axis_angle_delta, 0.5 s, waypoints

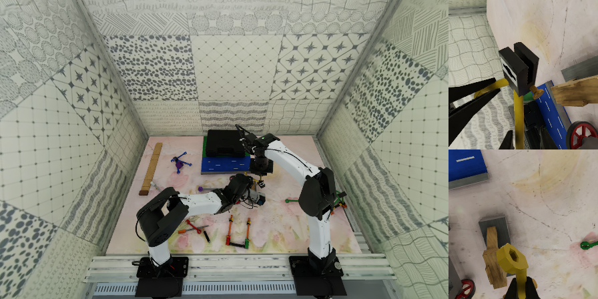R 360 -121 141, 9 -15 -99, -20 -97 13, 7. L 336 -64 127, 71 -52 -48, -32 36 -88, 24. Camera -99 53 877, 64 0 -77, -1 -100 -1

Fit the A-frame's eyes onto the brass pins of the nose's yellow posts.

right rotation: 0.89 0.01 0.46 0.1; gripper: 0.0
left position: 0.8 0.2 0.5; rotation: -0.29 -0.95 0.08 1.4; gripper: 2.4
